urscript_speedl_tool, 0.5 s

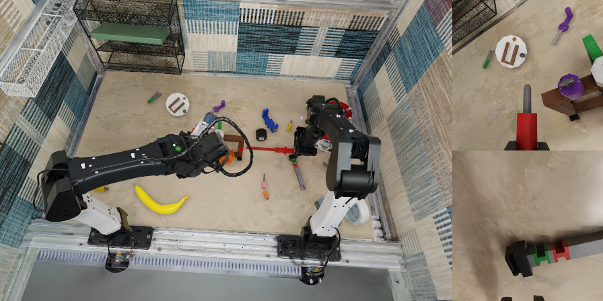R 279 883 498, -14 99 3, -8 2 -100, 14. L -89 720 454, -8 57 82, 84 48 -26, 13. Camera 946, 2 87 49, 100 -2 0

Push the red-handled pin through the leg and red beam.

speedl(in_tool([0.000, 0.000, 0.000, 0.00, 0.00, 0.00]), a=5) # right
rq_move(255) # right
speedl(in_tool([0.009, 0.117, 0.002, -0.01, 0.14, 0.08]), a=5) # left
rq_move(255) # left
